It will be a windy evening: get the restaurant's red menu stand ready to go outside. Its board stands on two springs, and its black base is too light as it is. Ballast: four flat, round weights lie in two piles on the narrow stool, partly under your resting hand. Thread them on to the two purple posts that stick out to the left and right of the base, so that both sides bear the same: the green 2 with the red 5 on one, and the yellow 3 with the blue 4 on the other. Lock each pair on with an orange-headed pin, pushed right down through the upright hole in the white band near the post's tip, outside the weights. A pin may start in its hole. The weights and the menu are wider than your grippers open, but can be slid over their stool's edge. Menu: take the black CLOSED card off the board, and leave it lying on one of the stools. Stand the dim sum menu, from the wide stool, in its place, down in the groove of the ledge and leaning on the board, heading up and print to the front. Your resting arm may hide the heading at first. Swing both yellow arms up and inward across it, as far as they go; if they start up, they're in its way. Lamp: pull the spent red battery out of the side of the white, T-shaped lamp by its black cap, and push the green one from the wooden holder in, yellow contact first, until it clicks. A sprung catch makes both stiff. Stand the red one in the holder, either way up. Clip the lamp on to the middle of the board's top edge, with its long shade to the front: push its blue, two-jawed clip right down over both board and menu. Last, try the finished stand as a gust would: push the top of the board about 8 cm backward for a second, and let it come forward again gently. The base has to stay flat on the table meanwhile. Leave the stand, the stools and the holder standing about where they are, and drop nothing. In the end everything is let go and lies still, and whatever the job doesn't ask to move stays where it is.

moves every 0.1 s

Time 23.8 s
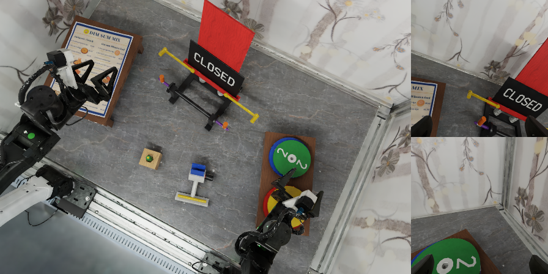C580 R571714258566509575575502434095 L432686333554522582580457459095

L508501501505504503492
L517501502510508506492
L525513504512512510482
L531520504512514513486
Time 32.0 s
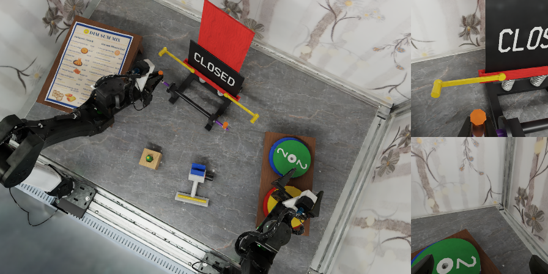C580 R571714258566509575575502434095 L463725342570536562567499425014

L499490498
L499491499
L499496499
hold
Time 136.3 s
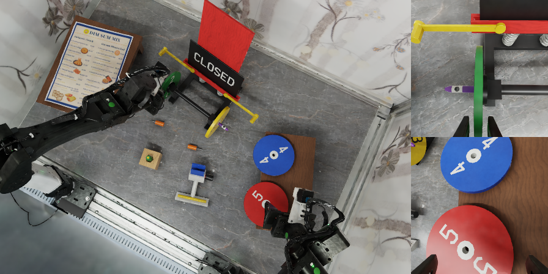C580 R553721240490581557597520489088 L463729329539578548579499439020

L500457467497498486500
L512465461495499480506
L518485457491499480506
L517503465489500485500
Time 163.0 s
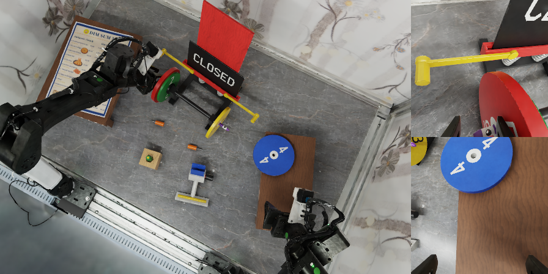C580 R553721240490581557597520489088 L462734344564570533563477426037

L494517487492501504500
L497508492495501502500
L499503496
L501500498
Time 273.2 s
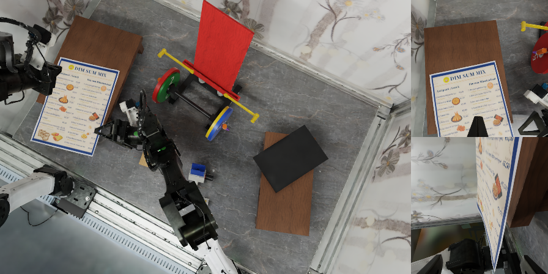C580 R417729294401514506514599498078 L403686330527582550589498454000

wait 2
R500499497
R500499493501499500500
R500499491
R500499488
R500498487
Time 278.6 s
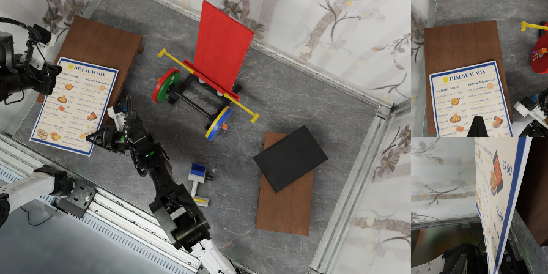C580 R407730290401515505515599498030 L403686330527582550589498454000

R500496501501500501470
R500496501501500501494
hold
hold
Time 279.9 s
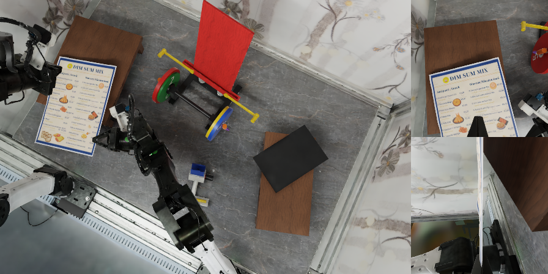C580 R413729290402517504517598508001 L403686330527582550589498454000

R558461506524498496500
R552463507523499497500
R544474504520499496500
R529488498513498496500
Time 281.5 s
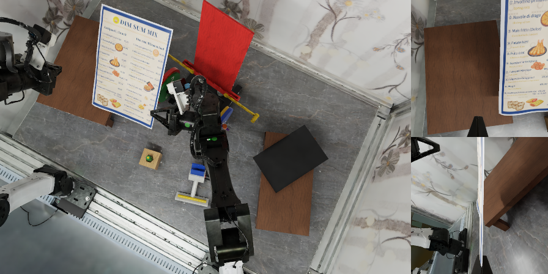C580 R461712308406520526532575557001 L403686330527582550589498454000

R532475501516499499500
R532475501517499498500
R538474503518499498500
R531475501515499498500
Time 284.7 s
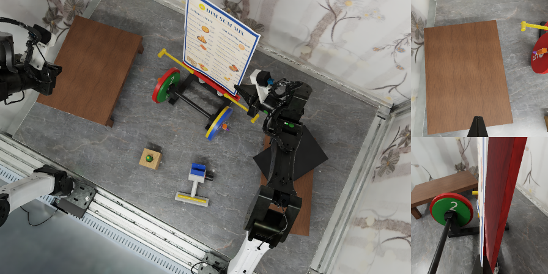C580 R521717330420521556560517579001 L403686330527582550589498454000

R503504496
R502503495498498502500
R502503495498498502500
R502503494498498502500
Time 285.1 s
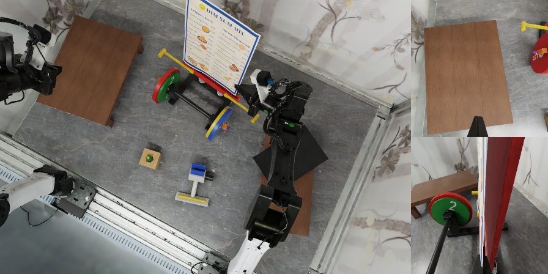C580 R521717330420521556559516579001 L403686330527582550589498454000

R502503494498498502500
R502504495498499502500
R500503496
R499503498
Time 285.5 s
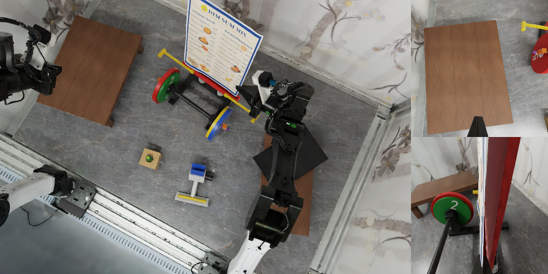C580 R522717329419520556559517579001 L403686330527582550589498454000

R498503498
R499503499
R499504499
R499504499
R499504499
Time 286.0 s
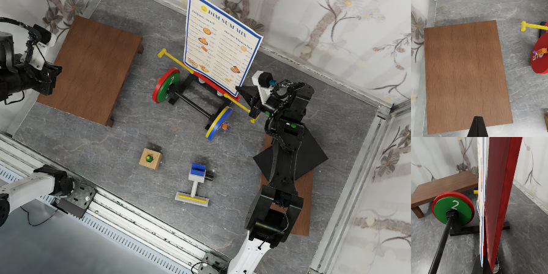C580 R522717329419520555558518579001 L403686330527582550589498454000

R499502499
hold
hold
hold
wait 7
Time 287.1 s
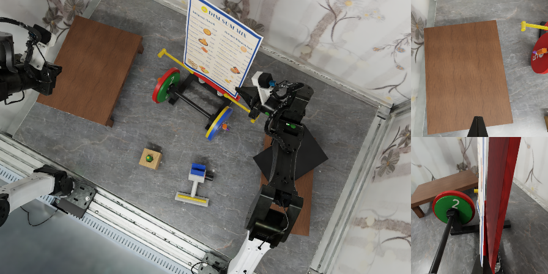C580 R522718328419520555558519579001 L403686330527582550589498454000

R502502503
R504506505
R506509506
R507511508500500501500
R506506507
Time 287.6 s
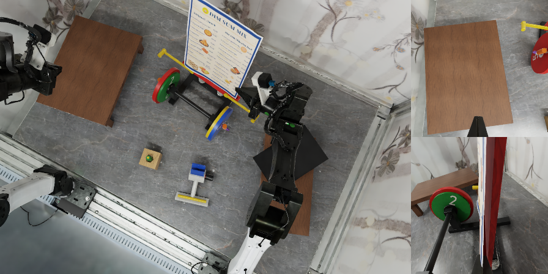C580 R522721329419520554558520579001 L403686330527582550589498454000

R506499505
R504500504
R503503503
R502505502
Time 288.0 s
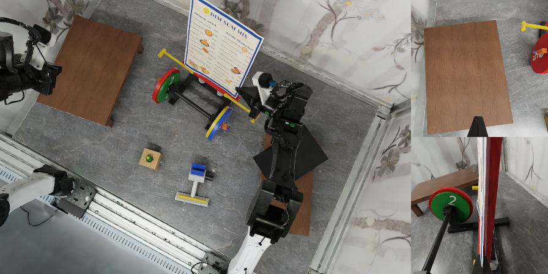C580 R522722330418520554558520579001 L403686330527582550589498454000

R501508501
R500511500
R500513500
R500512500
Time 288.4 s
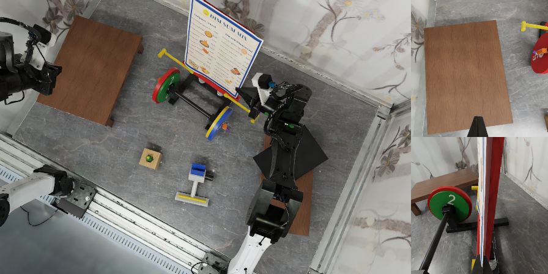C580 R522723330419519555558518580001 L403686330527582550589498454000

R500511500
R500509500
R500509500
R500509500
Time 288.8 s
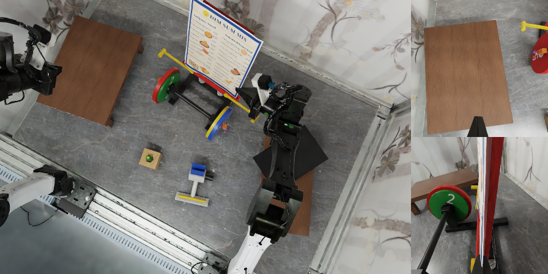C580 R523723330419519555558517580001 L403686330527582550589498454000

R500508500
R500506499
R500505499
hold
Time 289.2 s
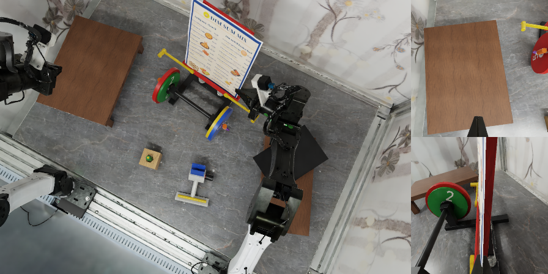C580 R523725330419519555558519579001 L403686330527582550589498454000

hold
hold
R500499500500500500524
R500499500500500500524
R500499500500500499516
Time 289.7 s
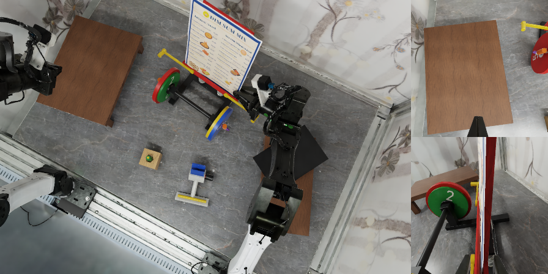C580 R522726330419520555558520579023 L403686330527582550589498454000

R501498501
R501497501
R501496502
R500496502503500499500
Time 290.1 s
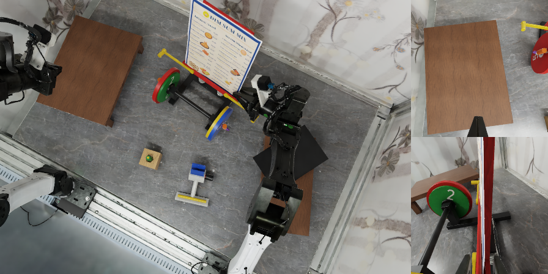C580 R522726329418520554558522579023 L403686330527582550589498454000

R500496501503499499500
R507496497503500499500
R513496493
R516496491
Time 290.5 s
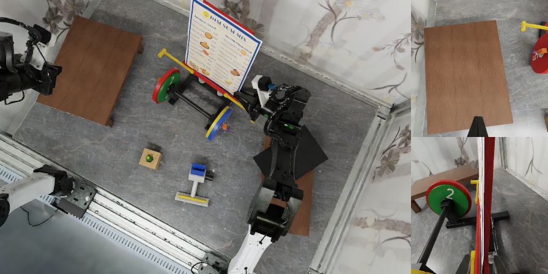C580 R524727329419521555558521579023 L403686330527582550589498454000

R514496490
R511494490
R507492490
R505491490
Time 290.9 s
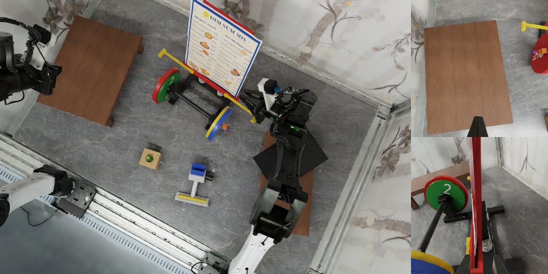C580 R528728327420522556560521578023 L403686330527582550589498454000

R506490490
R508489491503498501500
R508487491503499501500
R505487493503499501500
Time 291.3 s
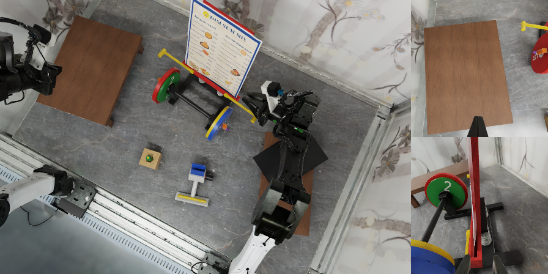C580 R530729325420522556560521577023 L403686330527582550589498454000

R502486494503498501500
R499486494503498501500
R499486494503498501500
R499486495503498501500
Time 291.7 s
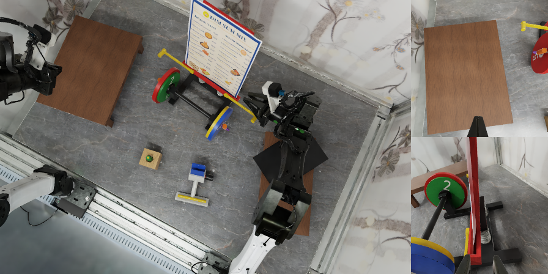C580 R531729325420522556560521577023 L403686330527582550589498454000

R499485495503498501500
R500485496503498500500
R500486497503499500500
R500490498
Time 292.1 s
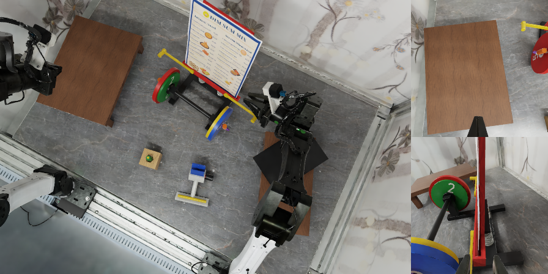C580 R531726324419520555559520578023 L403686330527582550589498454000

R500495499
hold
R501502501
R501502501
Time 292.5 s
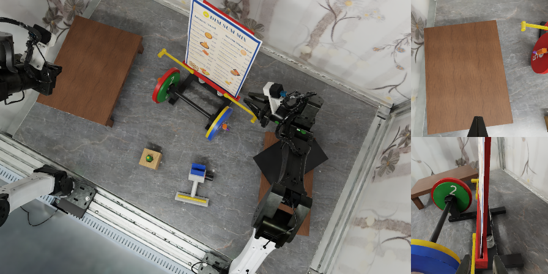C580 R530725324419520555558519579023 L403686330527582550589498454000

R501502501
R501502501
R500502501
R500502501
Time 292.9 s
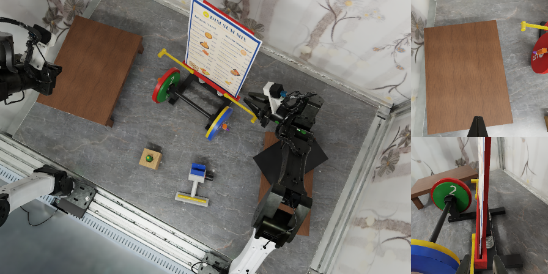C580 R531725324419519556559518579023 L403686330527582550589498454000

R500502501
R500503500
R500503500
R500503500
R500503500
R500503500
R500502500
R500503500
R500502500
R504498502497506500500
R507495503495511501500
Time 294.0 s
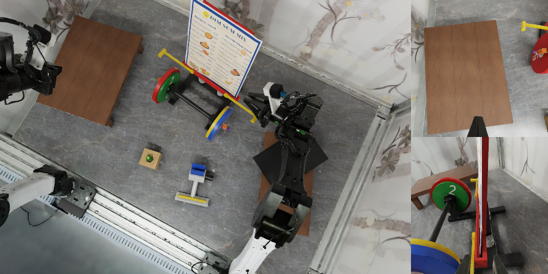C580 R530727323420520556560522577023 L403686330527582550589498454000

R507489498492517502500
R508477494492521502500
R508468493494523503500
R508466495495524503500
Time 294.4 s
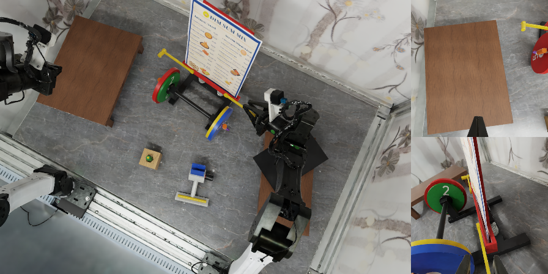C580 R531726318430525566571535561023 L403686330527582550589498454000

R508472497495525504500
R508478498494525505500
R508482498494526506500
R506483499495526506500
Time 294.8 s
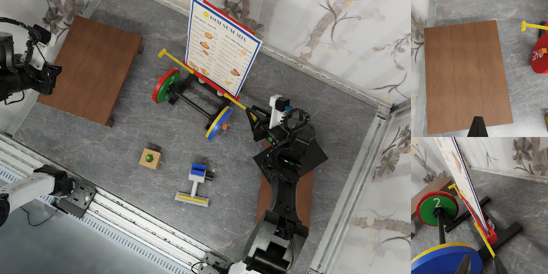C580 R532723314443529577579544542023 L403686330527582550589498454000

R504483499497527506500
R505482500499528506500
R505483499500528506505
R506483499501529506505
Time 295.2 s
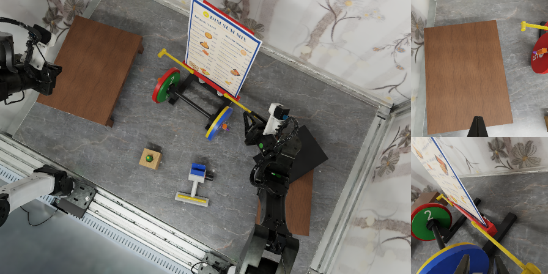C580 R531724310461533586583553518025 L403686330527582550589498454000

R507483498502529506500
R507483497503529506500
R508484496504529507500
R509485495505530507500
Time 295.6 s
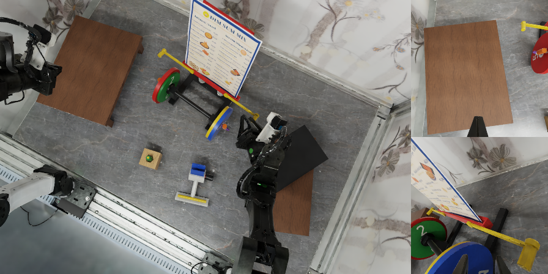C580 R529725306482535592579561492028 L403686330527582550589498454000

R510486494506530508500
R510486493506530508500
R511486493507530509500
R511486493507530509500
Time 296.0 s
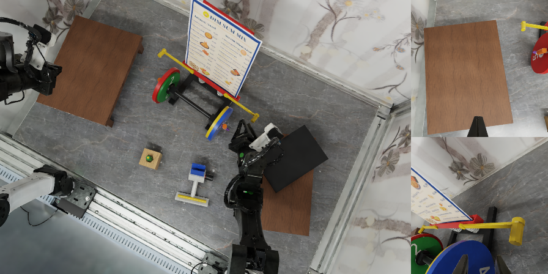C580 R528727302502536593569567472028 L403686330527582550589498454000

R511488492507530509500
R511490491507530510500
R511492490507530510500
R511493490507530510500
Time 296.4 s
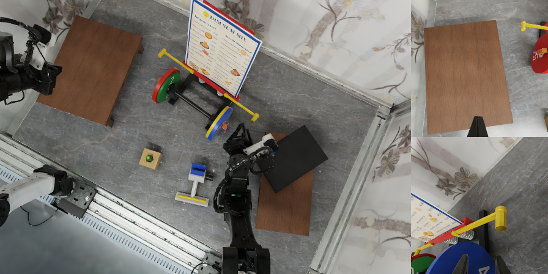C580 R528729299521537590554573458028 L403686330527582550589498454000

R510495489506530510505
R509499488505530510505
R506503488504527509500
R504504490503526509500
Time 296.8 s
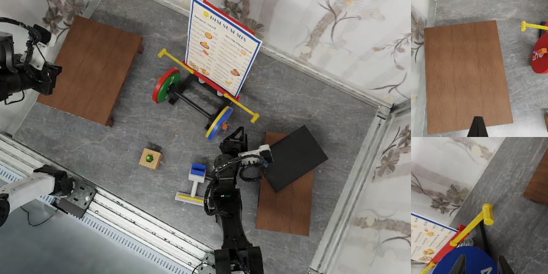C580 R527730297536537586537578450032 L403686330527582550589498454000

R506505499503523507500
R509506508502521506500
R510504508501516503500
R511503507501512501500
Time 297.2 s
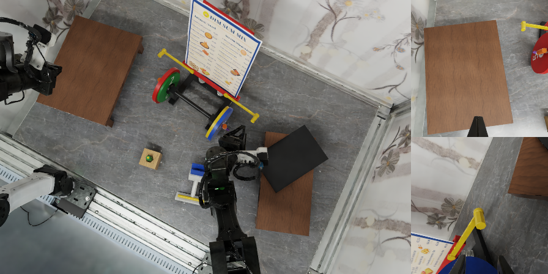C580 R528732298548539579522582447032 L403686330527582550589498454000

R510502505500508499500
R510502507500506498500
R510501508500505498500
R511500509501504498500
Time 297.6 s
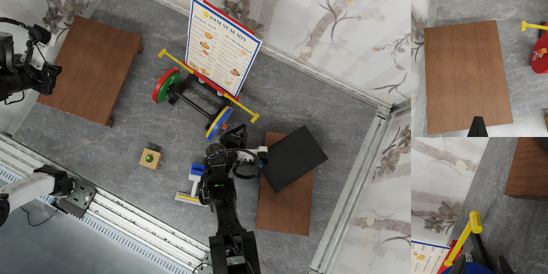C580 R529734299550540577519582446032 L403686330527582550589498454000

R512499509501504498500
R511498510501504498500
R507496510501503498500
R505495508502502498500
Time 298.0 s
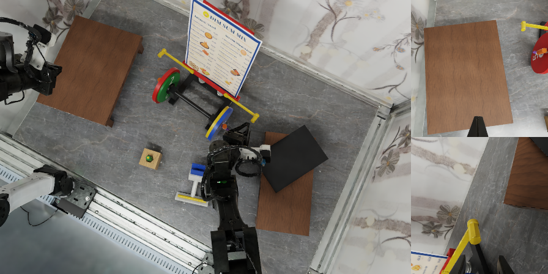C580 R532734301552540576518582445032 L403686330527582550589498454000

R504496506
R503497504
R503497504
R503497504
R503497504
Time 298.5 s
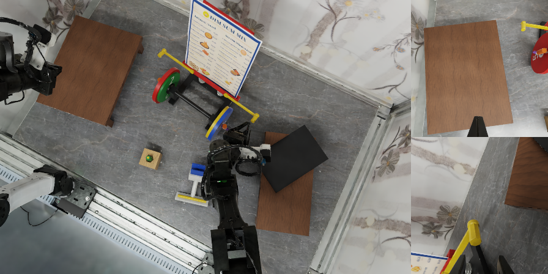C580 R532734302552540576517582445032 L403686330527582550589498454000

R502496503
R502496502
R502497500
hold
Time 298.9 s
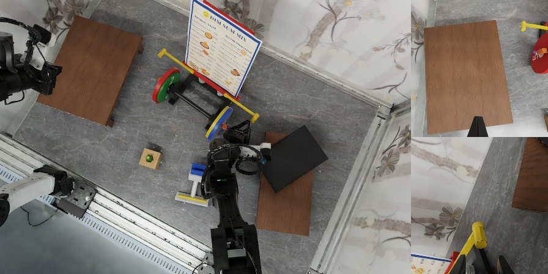C580 R532733302553538576518582446032 L403686330527582550589498454000

hold
hold
hold
hold
R503503507499499500500
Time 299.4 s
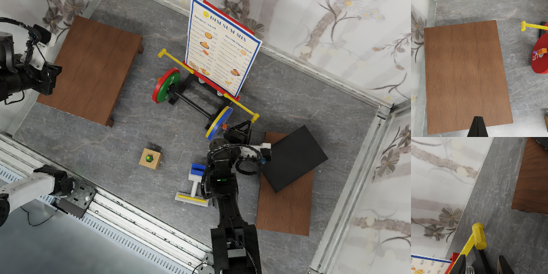C580 R533733302554538576518582446032 L403686330527582550589498454000

R507505514499498500500
R512507519
R513508519500498501500
R507506513
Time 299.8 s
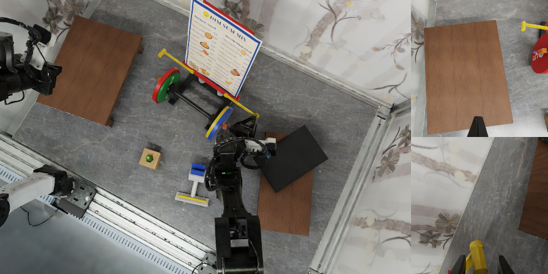C580 R538735307555538574518581445032 L403686330527582550589498454000

R500503509501497501500
R495502504498496500500
R495504502496495499500
R495499503493494496496
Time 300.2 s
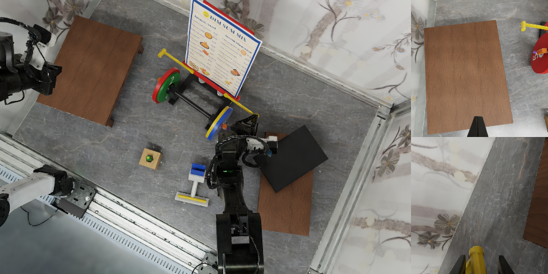C580 R538736308555538574520581444032 L403686330527582550589498454000

R496494503490493493500
R496485504488492489500
R497477505488491487500
R495470506488490486500
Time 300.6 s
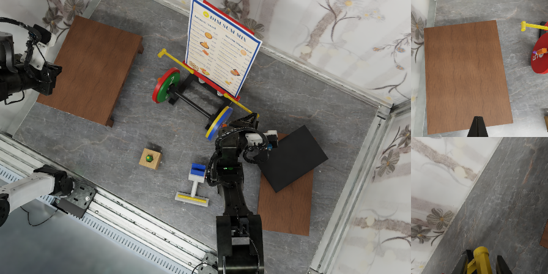C580 R538734309555541573531571437029 L403686330527582550589498454000

R493465508489490486500
R490464509489490486500
R489463511490490486500
R487463512490490486500
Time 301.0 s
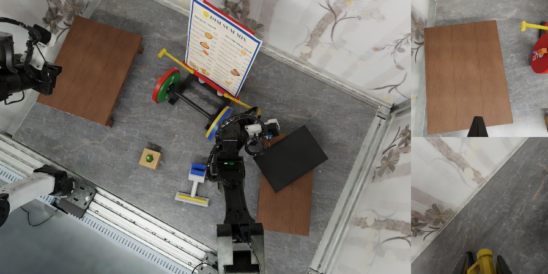C580 R539726312556542572545557432029 L403686330527582550589498454000

R484464512490489485500
R481465512490489485500
R479467512490489485500
R477469513490489486500
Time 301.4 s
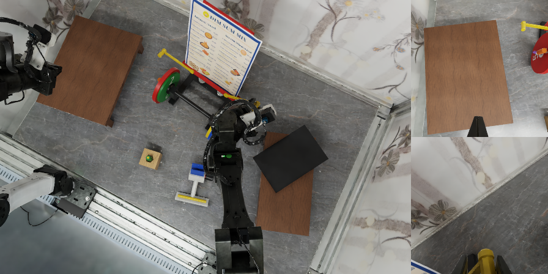C580 R536718317556540572558542431029 L403686330527582550589498454000

R475472514489489486500
R475477513488490485500
R476484513487490485500
R476492513486491484500
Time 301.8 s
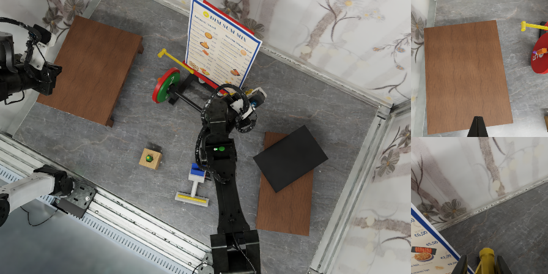C580 R530709321555538574568530434029 L403686330527582550589498454000

R476497514485491484500
R475499514485491484500
R473500515485491484500
R472502514485491485500
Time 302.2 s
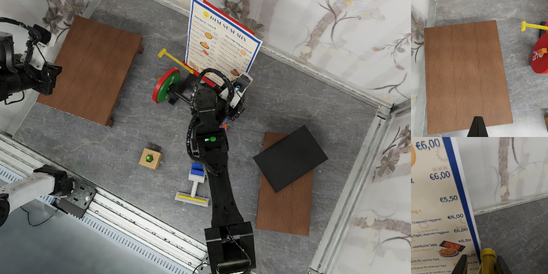C580 R525706327556538574576511436029 L403686330527582550589498454000

R472504514485491485500
R472506513485491485500
R472508513485491484500
R471510513485491485493
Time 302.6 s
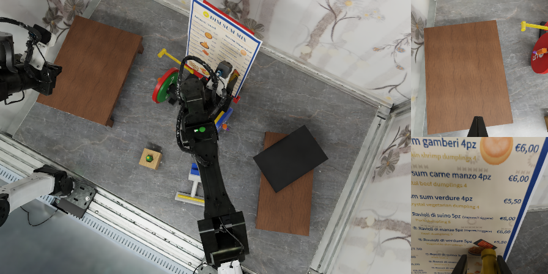C580 R517705333556537574581490443028 L403686330527582550589498454000

R471512512486491485493
R473514511487491487495
R474515509488492488500
R476514509490493490500
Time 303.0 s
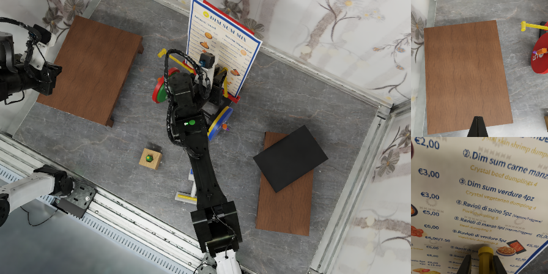C580 R511707337556538574583475450022 L403686330527582550589498454000

R477513508491494491500
R482510504493495494500
R488508501495496497500
R492506499497497499500
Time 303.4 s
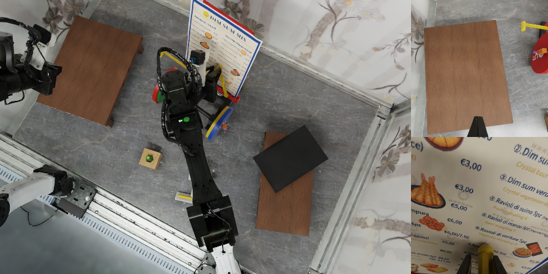C580 R507709339556538574582466455022 L403686330527582550589498454000

R493505499498498500500
R492505499
R492505500499499502500
R497503498500500503500
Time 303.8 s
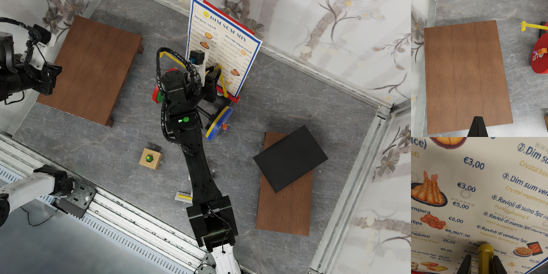C580 R507709339556538573582465455022 L403686330527582550589498454000

R503501496502501505500
R499499491502501505504
R495497488502501505500
R493492486503500504500
